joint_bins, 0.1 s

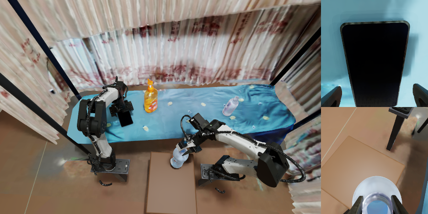R joints 43 67 40 -50 -43 -73, 71 -84 567, -35 61 -71, 86 51 2, 36. L joints -4 101 68 -55 1 -29, 317 286 510, 4 -2 -100, 42 -91 4, 93. Camera -200 33 1385, 55 1 -83, 5 -100 2

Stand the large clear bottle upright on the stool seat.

128 128 127 129 128 128 0 129 129 128 128 129 129 255
